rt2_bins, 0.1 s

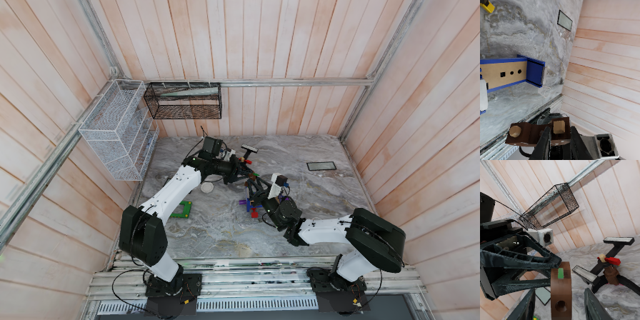R 305 -4 229, 87 47 11, 46 -72 -52, 47. L 333 19 243, 13 -86 -49, 21 -46 86, 20. Camera -117 59 880, 63 -1 -78, -2 -100 0

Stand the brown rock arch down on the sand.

0 128 128 128 128 128 128 125 128 128 128 128 128 128 242
